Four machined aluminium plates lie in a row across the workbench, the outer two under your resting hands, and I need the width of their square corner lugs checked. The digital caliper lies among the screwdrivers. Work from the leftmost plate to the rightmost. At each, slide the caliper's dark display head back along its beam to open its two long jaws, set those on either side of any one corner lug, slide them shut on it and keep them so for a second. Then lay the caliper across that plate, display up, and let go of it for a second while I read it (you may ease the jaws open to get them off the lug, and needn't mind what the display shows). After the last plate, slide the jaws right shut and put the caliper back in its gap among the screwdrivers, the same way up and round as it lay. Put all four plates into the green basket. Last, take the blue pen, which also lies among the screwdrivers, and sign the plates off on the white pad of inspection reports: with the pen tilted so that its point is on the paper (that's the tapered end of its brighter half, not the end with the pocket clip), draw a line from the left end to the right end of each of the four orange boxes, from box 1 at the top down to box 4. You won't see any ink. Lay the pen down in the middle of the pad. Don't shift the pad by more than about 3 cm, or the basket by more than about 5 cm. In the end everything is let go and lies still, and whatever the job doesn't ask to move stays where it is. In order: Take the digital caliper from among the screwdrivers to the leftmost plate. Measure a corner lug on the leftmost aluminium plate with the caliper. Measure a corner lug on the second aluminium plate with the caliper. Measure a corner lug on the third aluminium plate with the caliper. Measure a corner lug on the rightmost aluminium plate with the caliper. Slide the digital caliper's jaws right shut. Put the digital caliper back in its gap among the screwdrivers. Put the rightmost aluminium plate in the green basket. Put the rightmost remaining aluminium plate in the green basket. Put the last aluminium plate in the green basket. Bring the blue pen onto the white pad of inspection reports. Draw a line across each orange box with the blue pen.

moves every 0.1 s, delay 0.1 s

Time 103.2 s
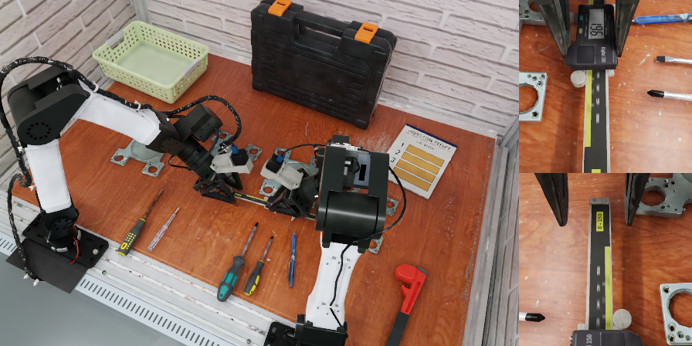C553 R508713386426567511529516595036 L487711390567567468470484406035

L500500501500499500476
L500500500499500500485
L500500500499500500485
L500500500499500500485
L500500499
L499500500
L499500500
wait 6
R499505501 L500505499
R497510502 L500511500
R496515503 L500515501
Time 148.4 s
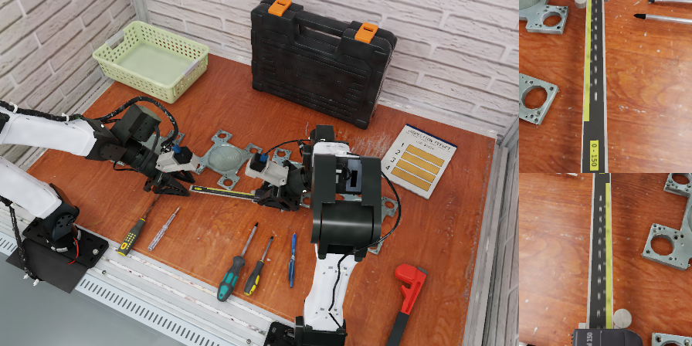C553 R500708387427567513516499599036 L460707391574565485480500402035

R497499501 L540498500500497499500
R498499501 L545498500500496499500
R498499501 L546497501501495499500
L537497503501494498500
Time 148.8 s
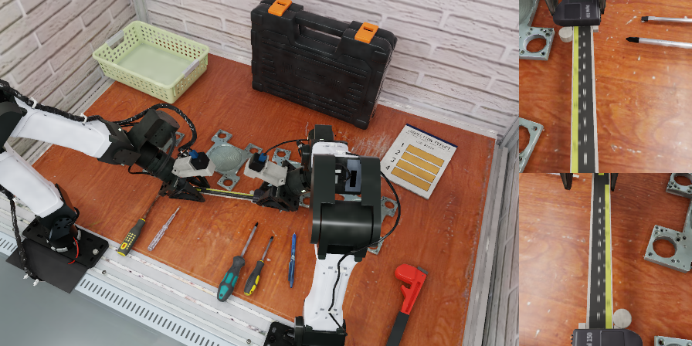C553 R500708387427567513516499599036 L470708388573566483478499403036

L529497504501494498500
L518498506500495498500
L512497507500496499500
L509498506500497499500
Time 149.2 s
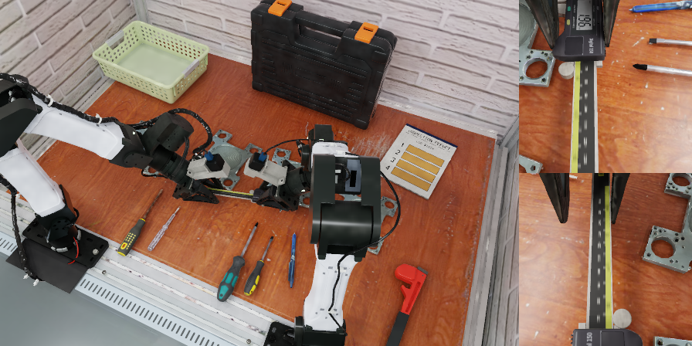C553 R500708387427567513517499599036 L477708387574566485480500402036

L508498506500497499500
L507499505500497499500
R500501498 L507499505
L506499504
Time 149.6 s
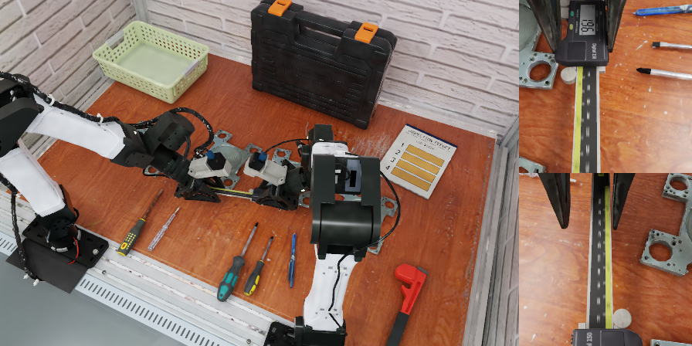C553 R499707388426566514517498599036 L478707388574566485481499402036

L504498504
L502499502
hold
hold
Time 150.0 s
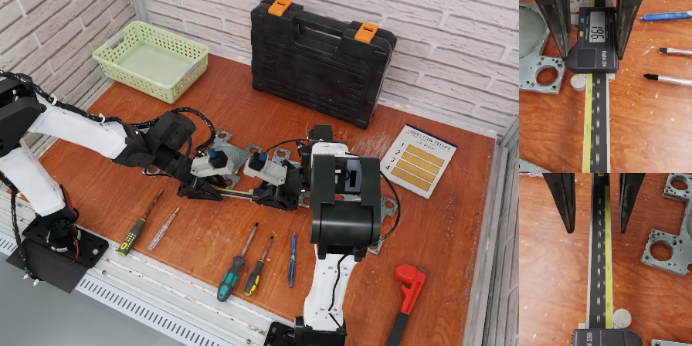C553 R499708388426566514517498599036 L479707389575565487482500402036

hold
hold
hold
L499501500500500500465
L499502500500500501465
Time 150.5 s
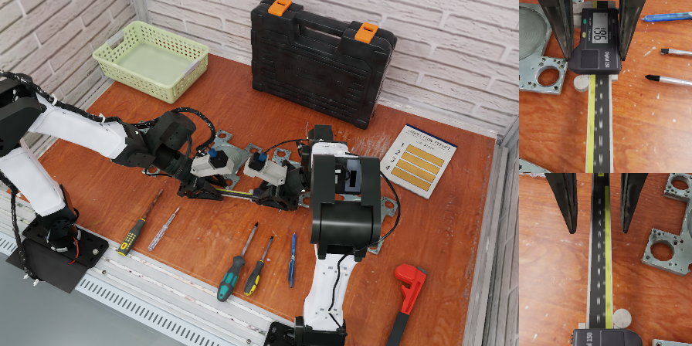C553 R499708387426566513517499599036 L479707389575565487483500401026

L499502500500500501485
L499502499500501501485
L499502499500501500485
hold
L497502500
L494502501
L491502501
L489502499
L489502499
L490502499
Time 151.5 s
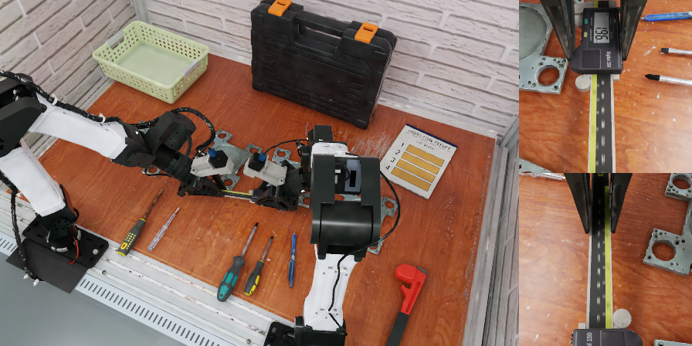C553 R499708387426566513517499599036 L479707389575565487483500402016

L491501499
L491501499
L491501499
L491501499
L493501499
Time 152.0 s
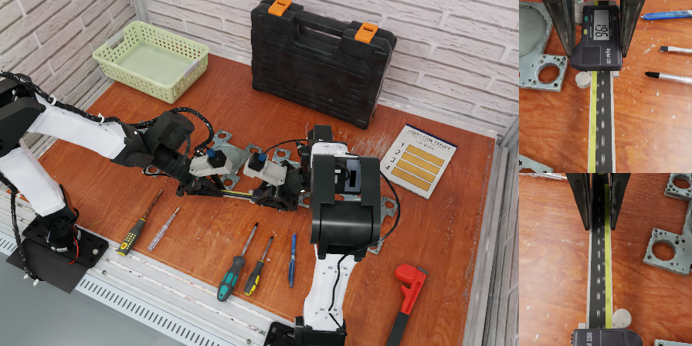C553 R499708387426566513517499599036 L478707389575564487483500402016

L494501499
L496501498
R502500499 L496502498
R503500499 L497502498
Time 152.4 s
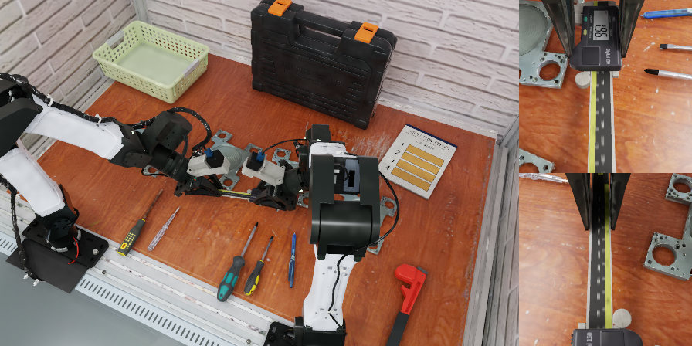C553 R498707387426566513516499599036 L477707389576564487483501401016

R503501499 L497502498
R503501499 L498502498
R503501499 L498503498
R503501499 L498503498
R503501499 L498503498
R503501499 L498503498
R503501499 L498503498
R503501499500500499520 L498503498
R503501499500500499520 L498503498
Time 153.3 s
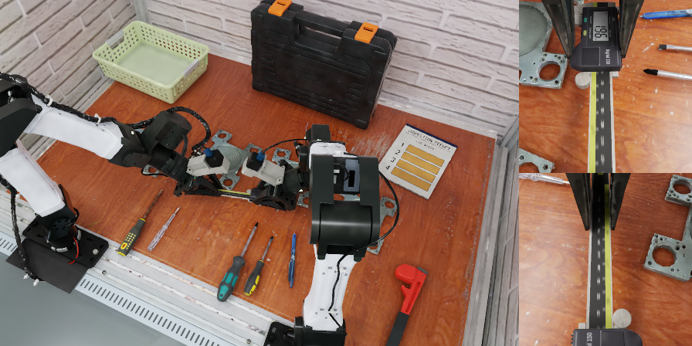C553 R498707387425565513516499599038 L477707389576564487482501402016

R502501500499501499515 L499502499
R498501501 L509491501500499497490
R497501502 L514486504501499494490
R498501503 L514485505501498494490
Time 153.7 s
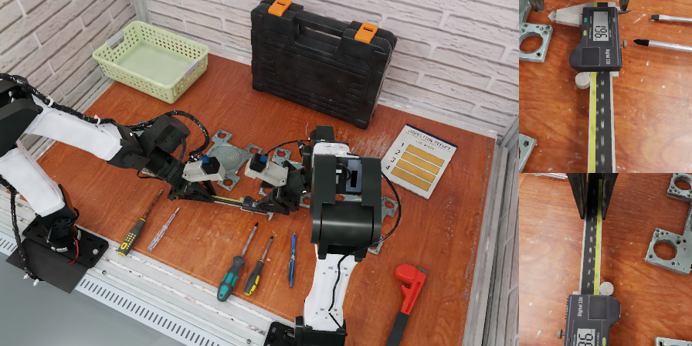C553 R500707387426566513516499599055 L473711388571569485481498402016

R498501503 L513486506502498494490
R498501503 L512487505501498495490
R499501502 L508491504501499497490
R500501502 L504496502
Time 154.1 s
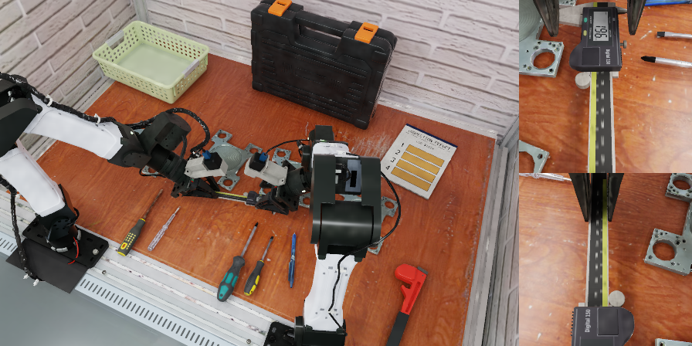C553 R499707387426565513517500599055 L476708389574566486482500402016

R504495501
R508489499 L499502499
R519476494500503498500 L496502494500496500490
R530466489500507497500 L494502490499493499490
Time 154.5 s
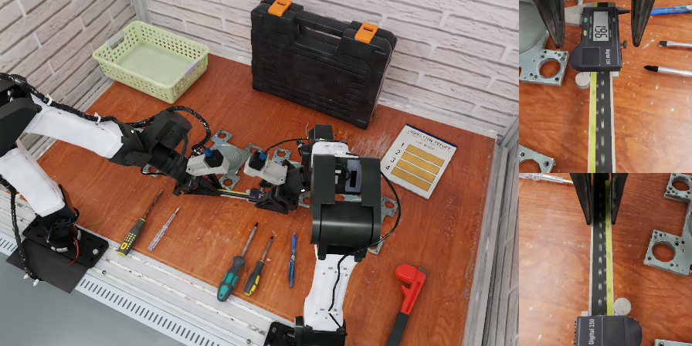C553 R499706387426566513517500598055 L477707389575565487482500402016

R540470481499516495500 L487502485499486499490
R542481474498522494500 L482502483499480500490
R542496466494527494500 L480501482500475500490
R543506463491530494500 L481500484500470500490
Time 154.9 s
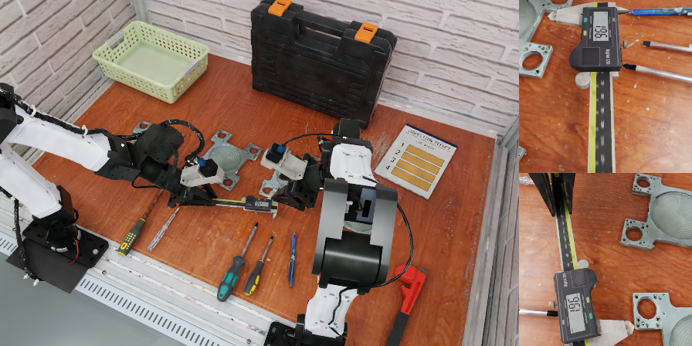C553 R511695383432568528533495594055 L474707381576564493491500400016

R548507465491535493500 L482502489500467500490
R551506465491538493500 L482503494500465501490
R558505461489543493500 L482505499500464502490
R563505457487546494500 L481507501501463502490
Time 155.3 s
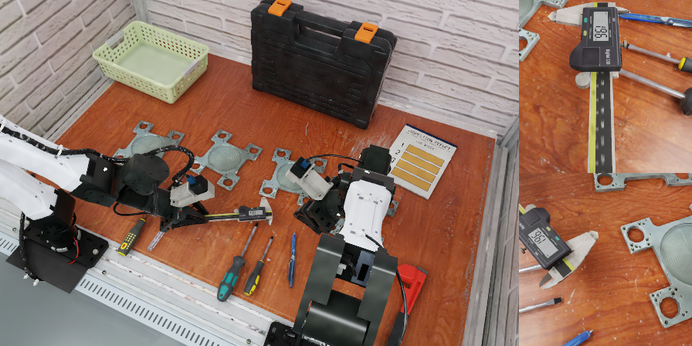C553 R526694371450574546564496576055 L471705370577563507510498401016

R566507450484550496500 L480509501501461503490
R565509445483551497500 L481507502502460503490
R563510443482550500500 L485504504503459503490
R560510443482549502500 L486501506505458502490
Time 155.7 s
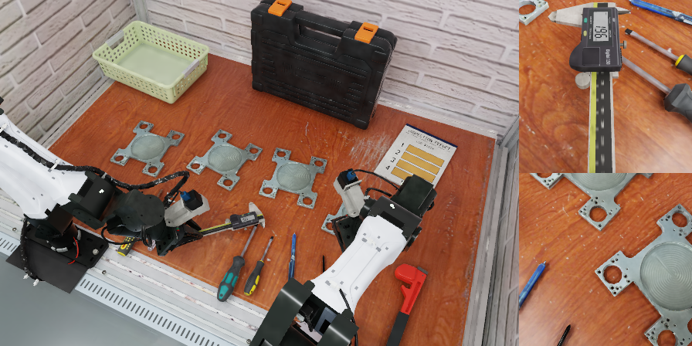C553 R548692358484580557594495533055 L468707361571566523535495406016

R551509451484542504500 L486501509506459501490
R543505459487535503500 L483502511508461502490
R533501471490526502500 L481502515510463503490
R527500478492520501500 L481501516511465503490
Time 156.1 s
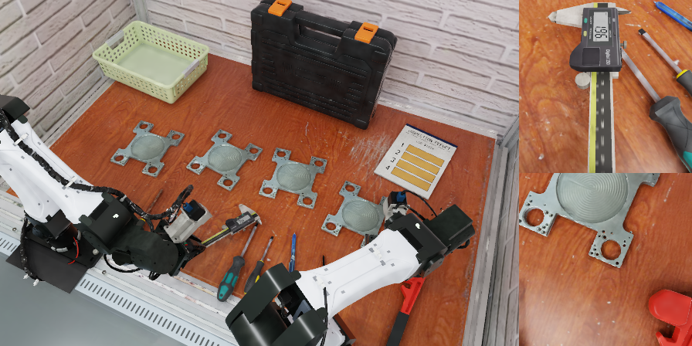C553 R564694343505588548599500489055 L470707354560569540562491422016

R516500486494512501500 L481501517512468504490
R510500491496507500500 L481501518513470505490
R506500495498503500500 L481507521515475505490
R505500496 L481513523516480506490
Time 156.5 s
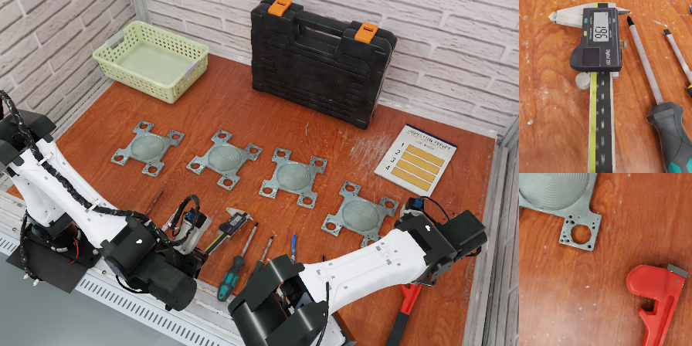C553 R568694340510590543597500478055 L471708349546572552582488444016

R505500497 L479520526517487506490
R505500497 L480524526517493506490
R504500498 L483518525516497505490
R503499499 L485516524516499505490
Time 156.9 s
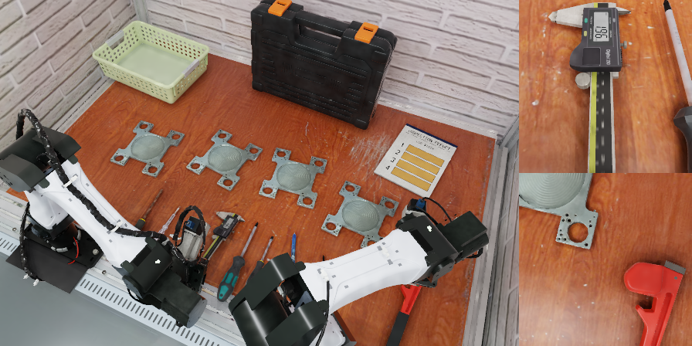C553 R569694339510590543597500476055 L470715350538571559589490455016

R502499499 L483513522514499507490
L482511520513499508490
L481509519511499509490
L480509519511500509490
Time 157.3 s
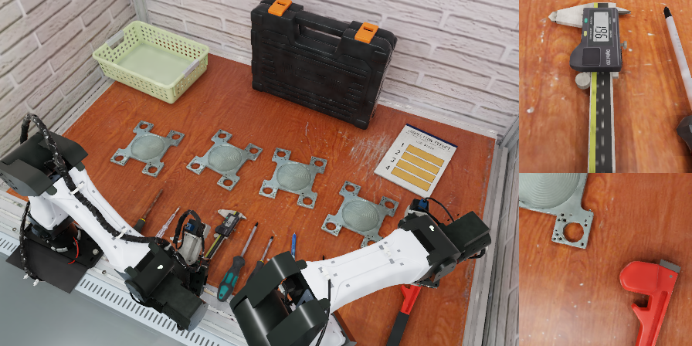C553 R569694339511590542597500475055 L471717351539568562589489456016

L480509519511500510490
L480509519511500510490
L482507517510500510490
L484505513507500509490
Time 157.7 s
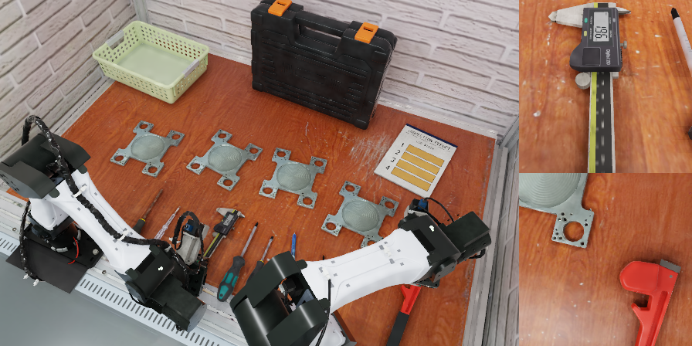C553 R569694339511590542597500476055 L470718353539566565589492455016

L487502509505500507490
L490501506503500505490
L494500504502500504490
L497500502
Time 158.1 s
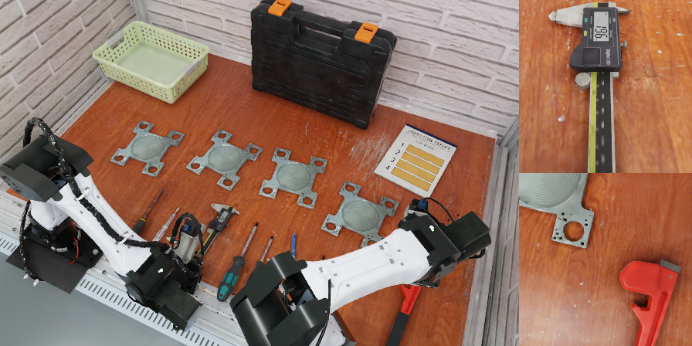C553 R569694339511590542597500476055 L467719355535565568589499455016

hold
hold
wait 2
L501500499500500500540
L501500499500500500540
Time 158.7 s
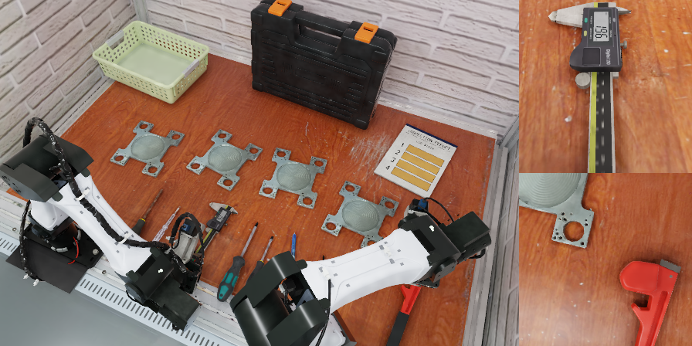C553 R569694339511590542597500476055 L466719355534565568589501455020

L502499499500500499540
L504499498499500498512
L504500498499500498506
L504500498
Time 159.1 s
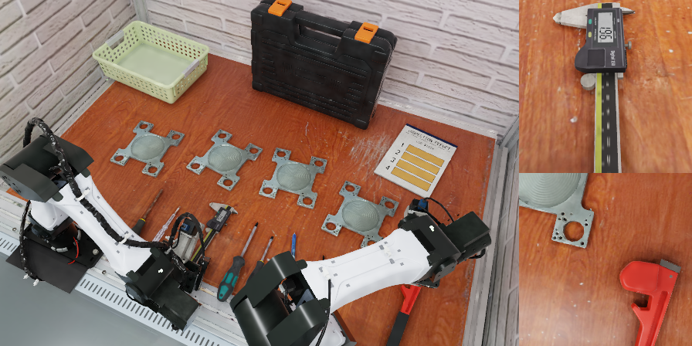C553 R569694339511590542597500476055 L465719356533565569589502455064

L504500497
L504500497
L504500498
L502499499
L501492500
